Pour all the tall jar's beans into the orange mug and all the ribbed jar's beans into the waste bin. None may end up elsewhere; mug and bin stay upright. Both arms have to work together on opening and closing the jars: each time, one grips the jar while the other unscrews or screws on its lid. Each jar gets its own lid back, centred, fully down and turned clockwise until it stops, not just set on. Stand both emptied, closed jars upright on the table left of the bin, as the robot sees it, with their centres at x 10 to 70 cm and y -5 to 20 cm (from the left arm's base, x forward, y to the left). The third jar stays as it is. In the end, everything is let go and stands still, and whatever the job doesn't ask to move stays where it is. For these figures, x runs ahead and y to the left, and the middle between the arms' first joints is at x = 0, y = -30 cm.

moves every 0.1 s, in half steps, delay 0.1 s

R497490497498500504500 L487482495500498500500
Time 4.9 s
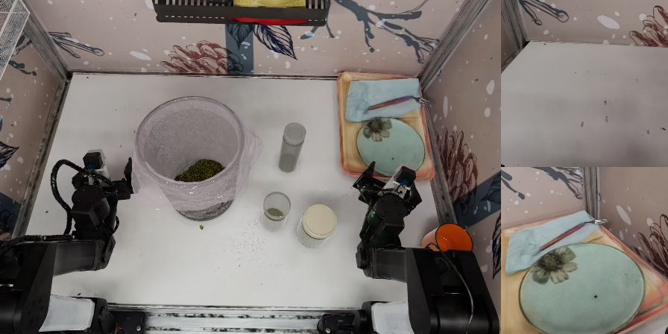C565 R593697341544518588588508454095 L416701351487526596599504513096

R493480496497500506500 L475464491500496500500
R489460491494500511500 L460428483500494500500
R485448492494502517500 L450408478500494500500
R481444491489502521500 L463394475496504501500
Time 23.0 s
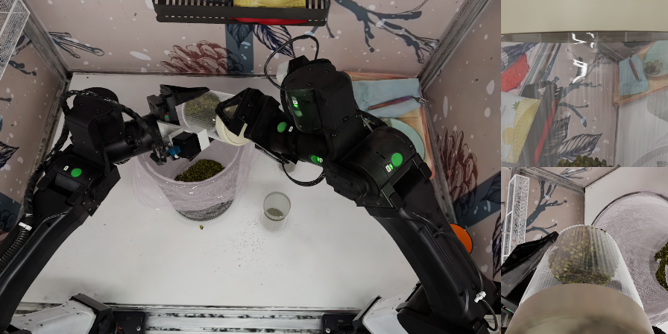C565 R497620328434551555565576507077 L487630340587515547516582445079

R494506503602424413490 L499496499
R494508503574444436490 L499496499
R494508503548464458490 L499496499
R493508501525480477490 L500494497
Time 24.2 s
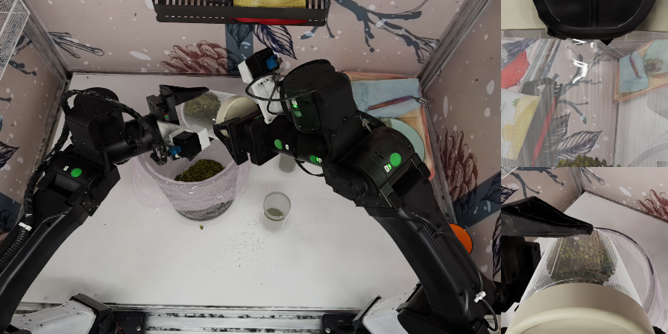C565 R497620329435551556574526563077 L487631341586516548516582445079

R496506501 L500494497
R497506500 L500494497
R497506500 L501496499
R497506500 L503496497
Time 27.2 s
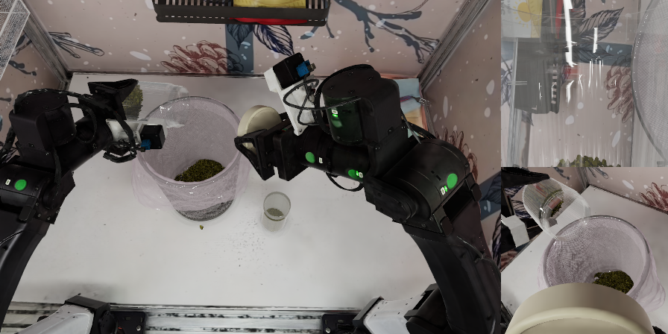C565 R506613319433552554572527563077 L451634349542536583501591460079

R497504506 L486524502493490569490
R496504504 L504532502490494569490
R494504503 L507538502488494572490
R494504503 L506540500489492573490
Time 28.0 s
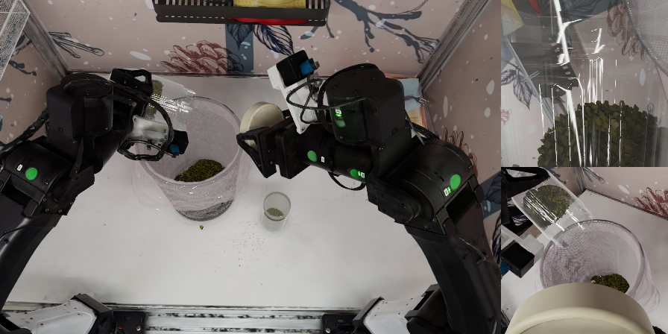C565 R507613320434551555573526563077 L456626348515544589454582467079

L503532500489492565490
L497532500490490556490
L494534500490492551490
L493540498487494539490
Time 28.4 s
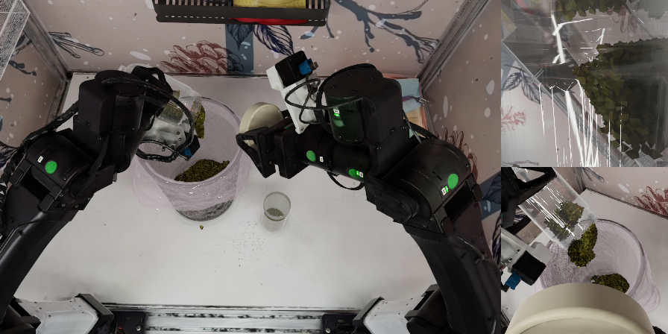C565 R506614320434552555573526563077 L459624348503543590438572468079

L490548501485496533490
L490552501482496528490
L496554501482498525490
L497554500481500523490
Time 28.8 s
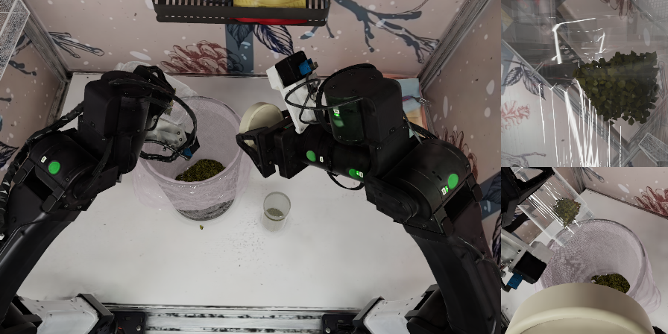C565 R506614320434552555573526563077 L458623348498542591435568468079

L499554501482500522490
L500548500482500519490
L497536497488500514490
L496522496491500508490
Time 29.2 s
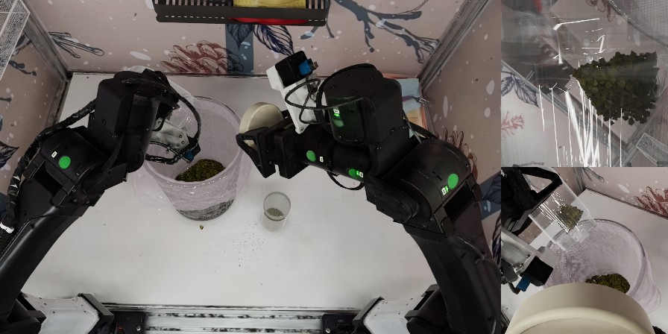C565 R506614320434552555573526563077 L458627349495546589430562464079

L496510496
L497506497
hold
hold
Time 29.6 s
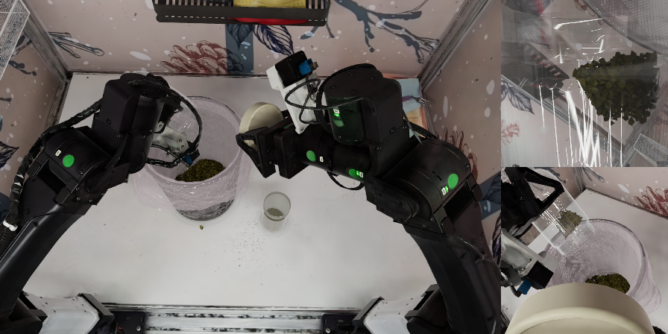C565 R506614320434552555573526563077 L458629348494549587428559462079

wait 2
L501500499500498506490
L503498494500496511490
L505496490499494523490
L506492489499490531490
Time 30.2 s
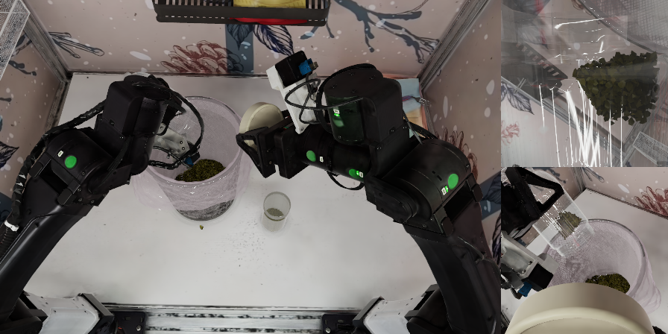C565 R506614320434552555573526563077 L458630347492549587427556462079

L502488487500488535490
L495488486499486537490
L489490485499484537490
L485490487499486534490
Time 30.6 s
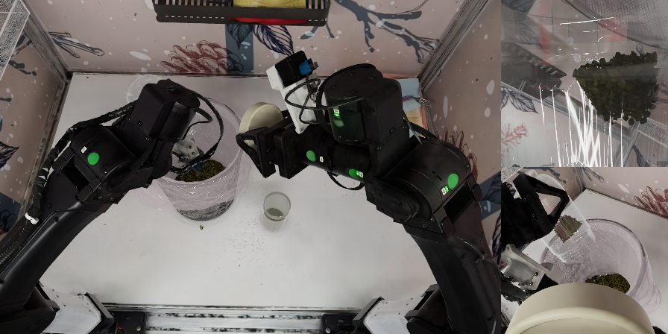C565 R506614320434552555573526563077 L461629346482547586420544459079

L485492487499488528490
L485494490501488524490
L488492492501490516490
L490494495501492510490
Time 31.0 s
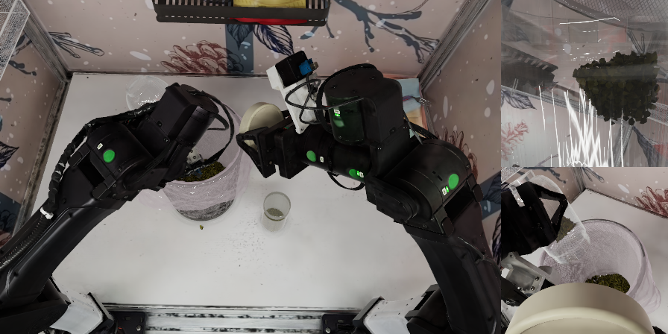C565 R506613320434552555573526563077 L461628344473545585416533456079

L490494498501494504490
L492494500
L494494500
L496496498
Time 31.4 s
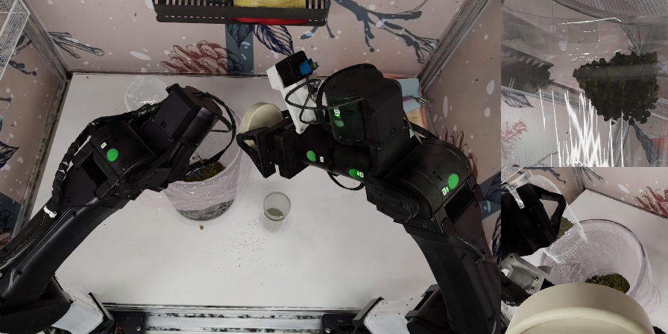C565 R506613320434552555573526563077 L460628344470544585416531454079

L497498500
hold
hold
hold
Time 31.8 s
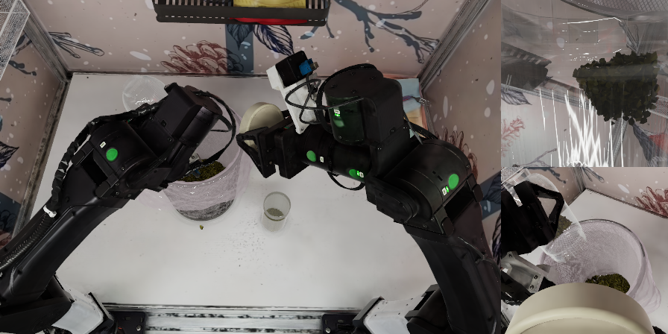C565 R506613320434552555573526563077 L460627344469543584417531453079

hold
R516500515500506500490
R533500529499512499490
R558500550499522499490 L506500500500500508490
R576500561499530499490 L510502499501498518490
R583504562499532499490 L520502498502496531490
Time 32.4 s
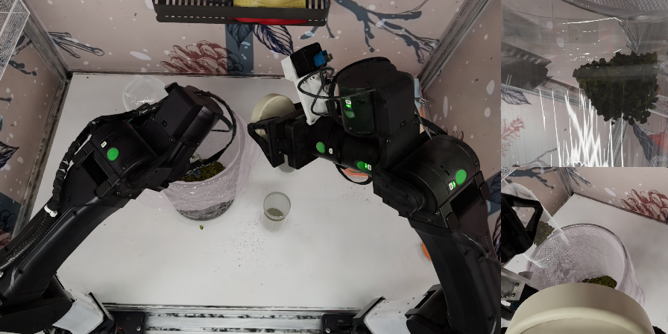C565 R513613326439551561578526556077 L460627344468543585417530453079

R587506561499532499490 L523504495503496541490
R579506550497528500490 L524500494505494547490
R568506541497524500490 L520496492507494551490
R537506523497514500490 L520486489508494553490
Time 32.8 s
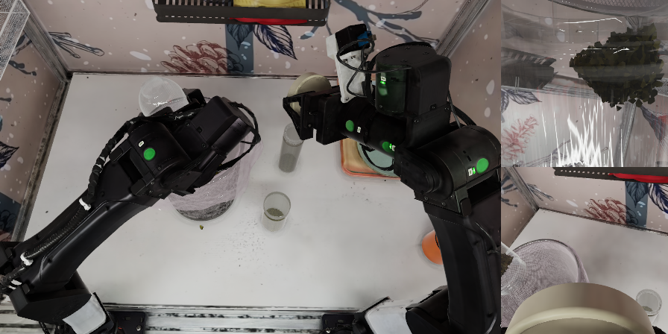C565 R527613335451551571587526541077 L466628343461535585413516453079

R515506510 L522484488509496554490
R501506504 L522484485509496551490
R500506503 L519486485510498548490
R500506503 L507486490507498537490
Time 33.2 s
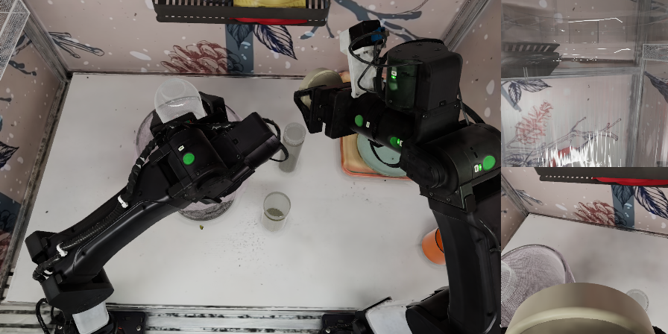C565 R530613337454551573589526537077 L472627342454522586412500453079

R500506503 L497490494503498524490
R500506503 L492496497501496518490
R500506503 L492500500498498515490
R500506503 L494502500497498514490
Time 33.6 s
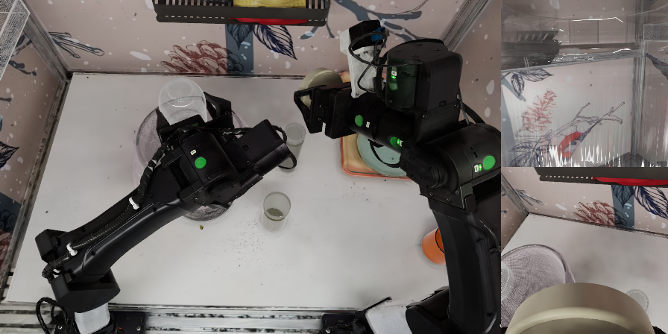C565 R530613337454551573589526537077 L473625341453515587412495453079

R500506503 L494502500497498511490
R500506503 L494504500498498510490
R500506503 L497502500498500507490
R500504503
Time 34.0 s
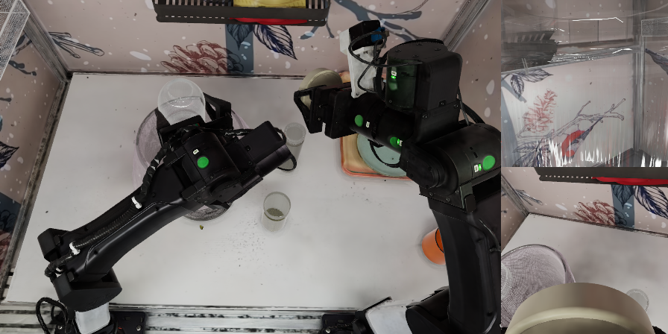C565 R530613337454551573589526537077 L473625341452513586413491452079

R500504503
L497496500
L496496498
L496496498
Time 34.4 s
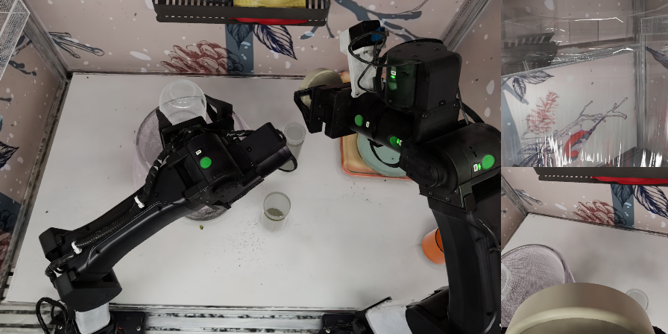C565 R530613337455551573589526537077 L473626341451513586413488453079

L494492497
L493490496
L494490497
L497496497
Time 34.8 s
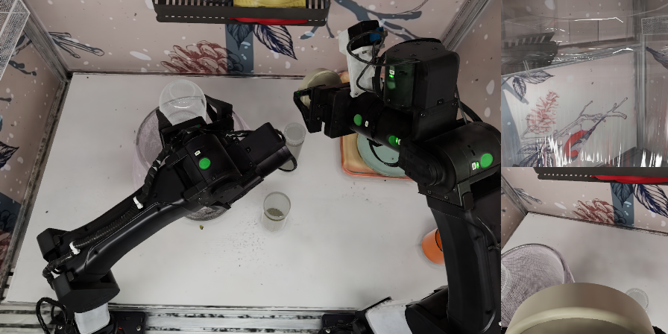C565 R530614337455552572589526537077 L473626341452513587413489453079

hold
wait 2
L488508508495498486490
L473514515490498471490
L460518521485500449490
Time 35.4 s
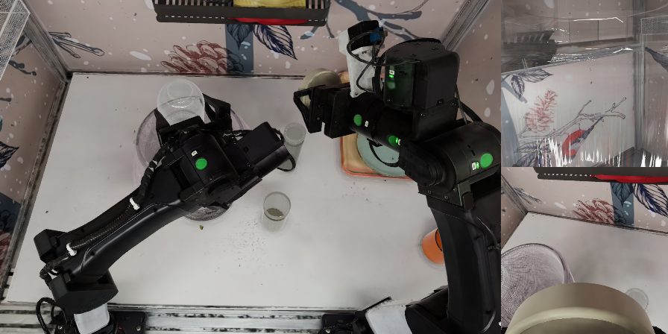C565 R530614337455552572589526537077 L472626341452514586412490453079

L447520525483502431490
L452516525485508419490
L469514526486514412490
L491514528491518408490
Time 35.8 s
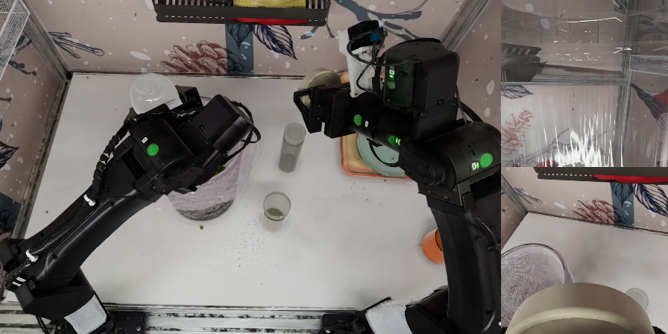C565 R530614337455552572589526537077 L460626344456533583414512450079

L505514528493522408490
L513514529498524407490
L516510529502524405490
L519506526505522403490
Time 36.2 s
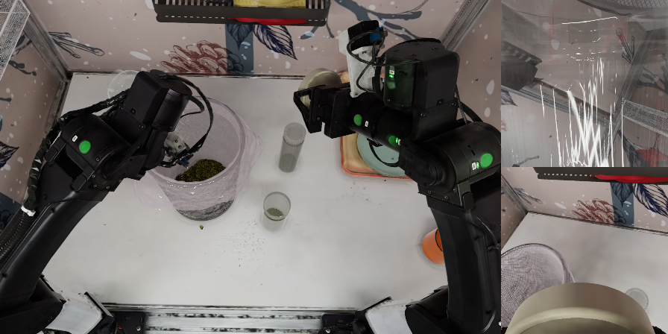C565 R530614337455552572589526537077 L452628347475550583424543451079

L522502526508522400490
R483498491501494499490 L523506525508520400490
R470498482501488499490 L525508524506518398490
R449498471500480500490 L535504520506520398490
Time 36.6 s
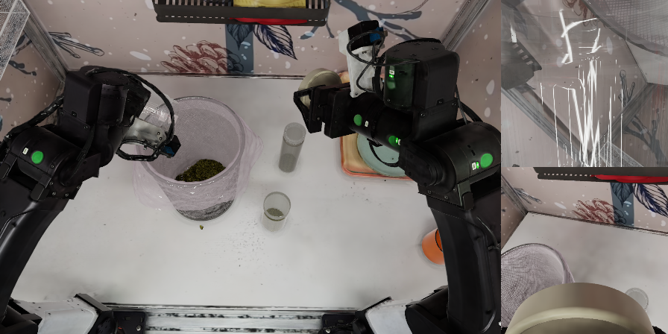C565 R530614337454552572589526537077 L446632349497555583447570452079

R432498459500476500490 L545500516508522397490
R424498451500472500490 L569490510506530398490
R421496448501470501490 L588476506508536400490
R428496446501472501490 L617460500509546404490
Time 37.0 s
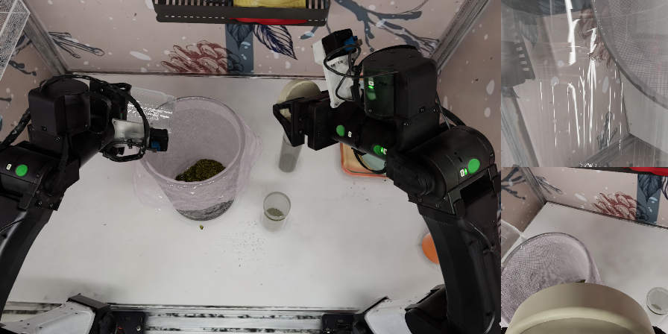C565 R520614331446552566584526548077 L446639350521553582480585451079

R430496445501472501490 L636452494509554407490
R438496448501476501490 L656442480507562414490
R448496456501478501490 L665434469504568419490
R461500476503486500490 L661434456504568431490
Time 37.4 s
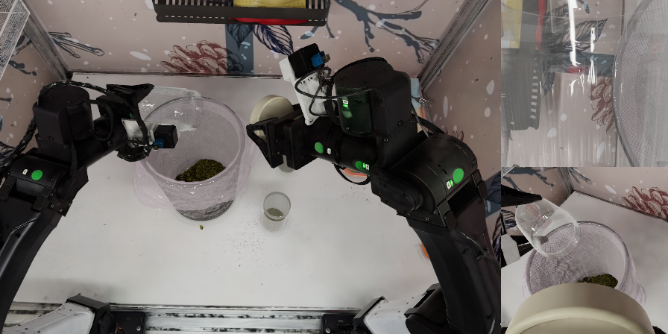C565 R510614323437552558576526559077 L461638349553539575505587451079

R470506495503492500490 L645444453501566439490
R469514510 L615460456497556453490
R462518521 L592468458497548462490
R468510519 L562472470500536473490
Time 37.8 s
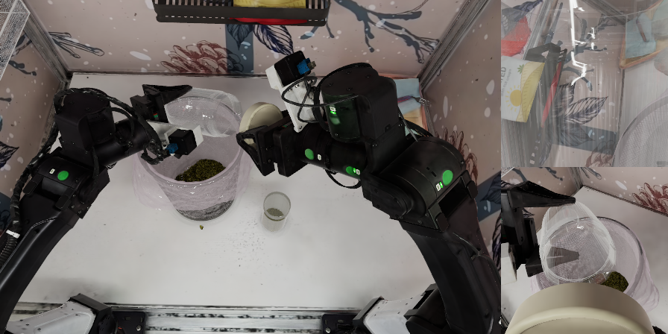C565 R506616322436553555574526562077 L480633343578523559515584448079

R476500512 L540478479501526480490
R486494505 L527484488502518487490
R489490502 L523492492502516490490
R489492500 L521496494502514493490
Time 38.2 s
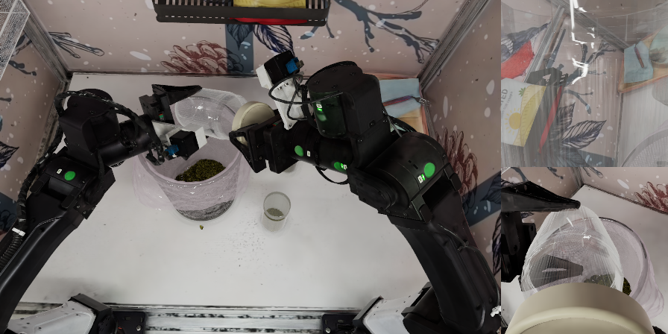C565 R504617324435553554574526562077 L484630341583517553517583447079

R489494500 L521498494500514494490
R492496500 L519500494500512494490
R496496501 L513498493500508497490
R500496500 L506496495
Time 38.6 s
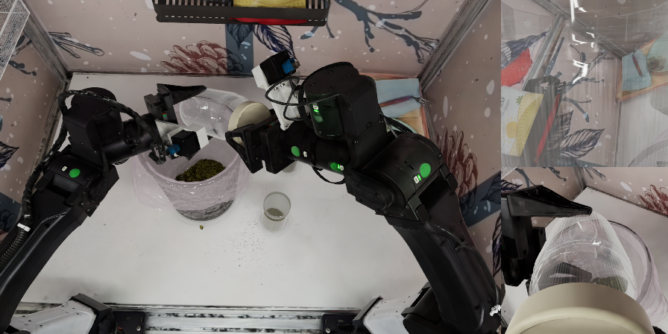C565 R502617324434552554573526563077 L486630341586515549517582446079

R500496500 L503496497
hold
hold
hold
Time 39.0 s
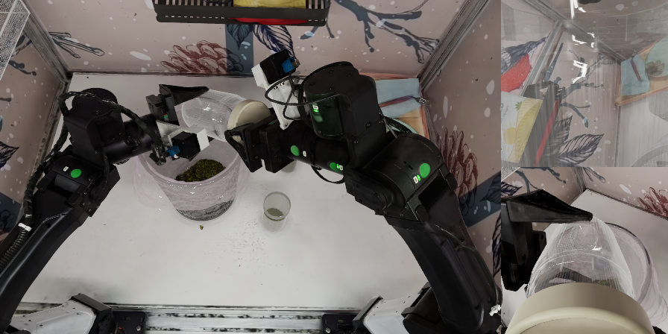C565 R502617324434552555573526563077 L487630340587514547516582446079

R500500500
R497500503501502501490
R494502505504502504490
R490506510505504506490
R488504511505504506490
R487494512507502507490
R485498516504502504490 L499494499
